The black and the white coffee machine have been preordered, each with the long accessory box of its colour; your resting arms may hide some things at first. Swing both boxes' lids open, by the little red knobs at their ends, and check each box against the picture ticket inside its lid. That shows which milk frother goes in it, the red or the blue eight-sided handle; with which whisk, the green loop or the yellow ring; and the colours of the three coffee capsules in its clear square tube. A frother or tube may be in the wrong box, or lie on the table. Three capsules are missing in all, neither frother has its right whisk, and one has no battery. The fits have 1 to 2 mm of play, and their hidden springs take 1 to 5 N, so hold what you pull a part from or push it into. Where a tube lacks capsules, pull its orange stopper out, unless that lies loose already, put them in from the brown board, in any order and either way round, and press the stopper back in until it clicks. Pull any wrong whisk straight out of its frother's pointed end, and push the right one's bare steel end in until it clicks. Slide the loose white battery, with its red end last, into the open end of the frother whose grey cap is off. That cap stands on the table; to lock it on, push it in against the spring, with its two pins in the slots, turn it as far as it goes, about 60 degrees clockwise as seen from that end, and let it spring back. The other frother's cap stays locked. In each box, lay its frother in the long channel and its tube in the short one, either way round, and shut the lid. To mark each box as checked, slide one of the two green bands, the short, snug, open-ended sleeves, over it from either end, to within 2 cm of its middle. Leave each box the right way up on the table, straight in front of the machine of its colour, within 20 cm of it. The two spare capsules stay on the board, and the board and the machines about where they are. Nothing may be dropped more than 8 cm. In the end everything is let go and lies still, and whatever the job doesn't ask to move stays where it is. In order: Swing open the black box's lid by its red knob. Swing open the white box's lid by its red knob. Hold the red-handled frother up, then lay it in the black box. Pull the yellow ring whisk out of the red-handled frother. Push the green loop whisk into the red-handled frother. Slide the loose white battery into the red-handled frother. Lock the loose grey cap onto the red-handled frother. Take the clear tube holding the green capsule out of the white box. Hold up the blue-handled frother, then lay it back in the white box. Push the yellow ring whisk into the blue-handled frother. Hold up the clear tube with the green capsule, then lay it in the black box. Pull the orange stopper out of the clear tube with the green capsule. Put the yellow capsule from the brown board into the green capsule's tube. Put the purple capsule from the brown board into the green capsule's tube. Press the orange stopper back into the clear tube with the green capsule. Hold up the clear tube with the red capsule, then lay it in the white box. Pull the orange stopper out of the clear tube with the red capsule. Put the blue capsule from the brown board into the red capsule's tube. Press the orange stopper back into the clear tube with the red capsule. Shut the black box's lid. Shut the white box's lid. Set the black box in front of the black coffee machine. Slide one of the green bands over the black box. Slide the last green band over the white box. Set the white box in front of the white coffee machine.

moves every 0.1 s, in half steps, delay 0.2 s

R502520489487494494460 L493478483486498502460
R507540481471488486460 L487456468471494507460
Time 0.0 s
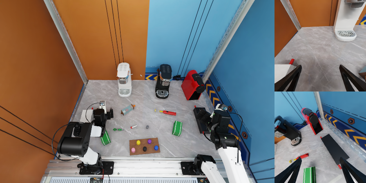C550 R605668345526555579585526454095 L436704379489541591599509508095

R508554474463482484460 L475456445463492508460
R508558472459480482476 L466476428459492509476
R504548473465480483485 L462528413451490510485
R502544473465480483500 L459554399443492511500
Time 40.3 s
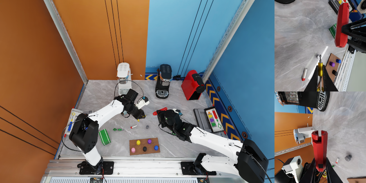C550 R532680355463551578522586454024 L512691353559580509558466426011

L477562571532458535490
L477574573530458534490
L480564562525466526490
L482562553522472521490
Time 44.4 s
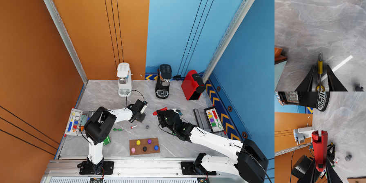C550 R532680355463551578522586454024 L505717366527589536580500440032

L459368470507546495500
L469410469505542493500
L465448457499548496500
L459470446498556498500
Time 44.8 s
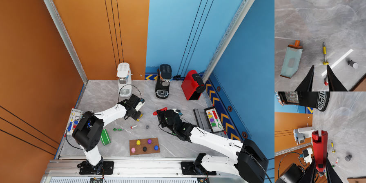C550 R532680355463551578522586454024 L497703364530589534573502431032

L469470456501546496500
L469460458505550493500
L467454459507556491500
L478456465506548489500
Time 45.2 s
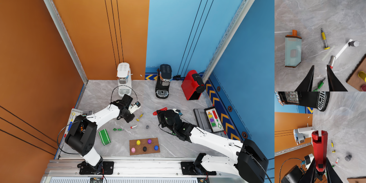C550 R532680355463551578522586454024 L487704355531592522556501417032

L467460461507550491500
L466462455505554491500
L478462461504548489500
L469468458506550489500
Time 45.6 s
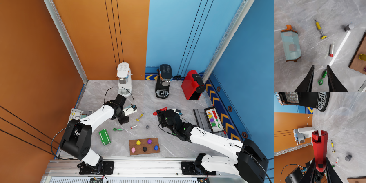C550 R532680355463551578522586454024 L479704350533593515541500409032

L469474456506552489500
L475474459506546489500
L485484470506540489500
L501494480508534489500
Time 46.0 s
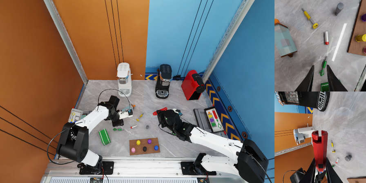C550 R532680355463551578522586454024 L470705344534594505522498402032

L503502483508528487500
L505500491508524487500
L508494501510520486500
L513490508512516486500
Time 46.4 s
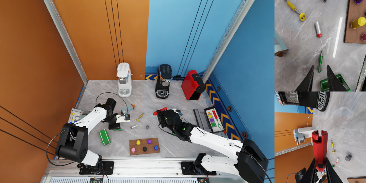C550 R532680355463551578522586454024 L467709339533594499511496401032

L514492510510514486500
L513494508508512485500
L512494510508512485500
L513492508508512485500
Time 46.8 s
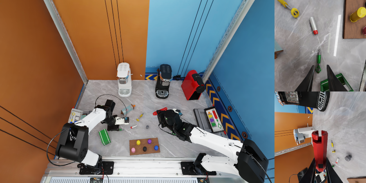C550 R532680355463551578522586454024 L466711338533594498506496400032

L516486510510510486500
L520482511510506486500
L520478513510504484500
L521476515510504484500
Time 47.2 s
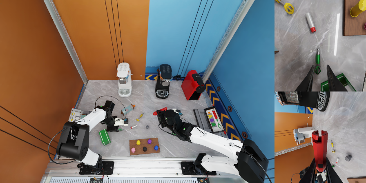C550 R532680355463551578522586454024 L465713338533594497503496400032

L521476515508504485500
L520476513508504487500
L518476513508504487500
L514478514509502491500
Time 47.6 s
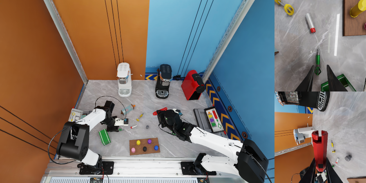C550 R532680355463551578522586454024 L466713338535594497502496400032

L510480513507502493500
L506484511506500497500
L501490508
hold
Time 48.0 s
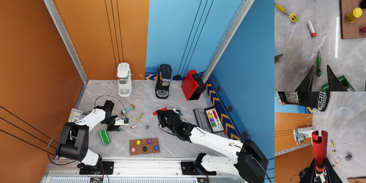C550 R532680355463551578522586454024 L468710339539592499501499400032

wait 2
L498510500
L498520500
L498530500
L498538498
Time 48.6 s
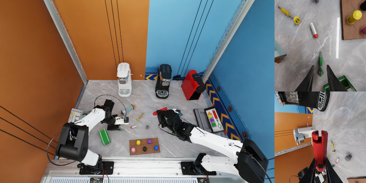C550 R532680355463551578522586454024 L468710340539592501501501400032

L497546492
L496546490494498503500
L496542490
L496540490
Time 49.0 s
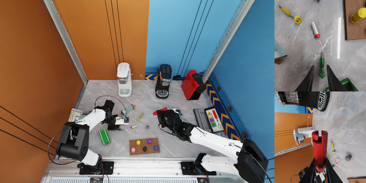C550 R532680355463551578522586454024 L468713341540592502501502400032

L496540490494500503500
L496542488494500503500
L496538488494500503500
L496530488494498503500
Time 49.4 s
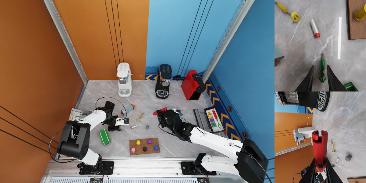C550 R532680355463551578522586454024 L468716341540592502501502400032

L496524488492498503500
L496524488492498503500
L496524486492500503500
L496522486492500503500
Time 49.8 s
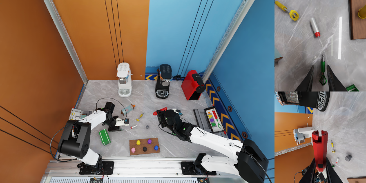C550 R532680355463551578522586454024 L468717341540592503501503400032

L496518486492500503500
L496512490
L497506494
L497504496
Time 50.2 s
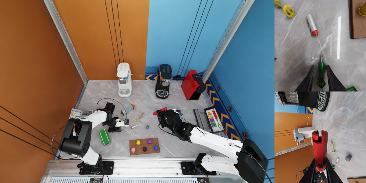C550 R532680355463551578522586454024 L468719340539592500501500400032

hold
hold
hold
L498500500500500502468
L498500500500500500468
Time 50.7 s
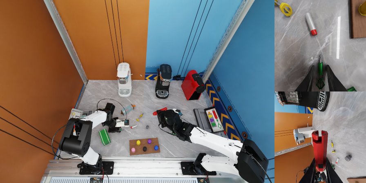C550 R532680355463551578522586454024 L468719339539592500501499400032

L498500500500500500487
L498500498500500500490
L500500498500500500490
L500500498500500500490
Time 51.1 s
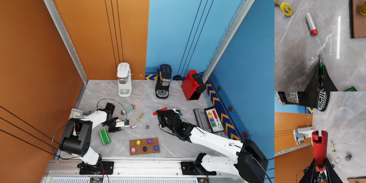C550 R532680355463551578522586454024 L467719339539592499501499400011

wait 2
L500472498
L500444498
L510408498496496499490
L524376508495492497490
L550372506485484492490
L572386492470478489490
L584414480459474486490
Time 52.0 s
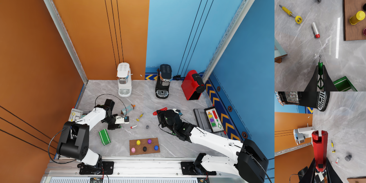C550 R532680355463551578522586454024 L470705342539592501504499400011

L590436477453470483490
L569460479459474486490
L572458484463472484490
L580450491465472483490
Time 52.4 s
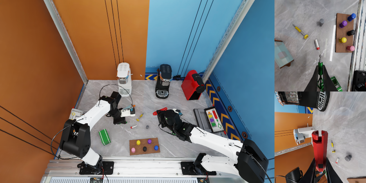C550 R532680355463551578522586454024 L483695341544589489515481403011

L572452496471476484490
L579450497469476483490
L582450495465472481490
L574454496469478483490
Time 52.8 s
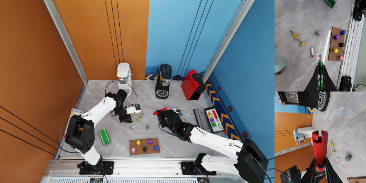C550 R532680355463551578522586454024 L491691341549586484524469408011

L579454497471478482490
L577454500473480484490
L577454502475480484490
L572462507482486487490
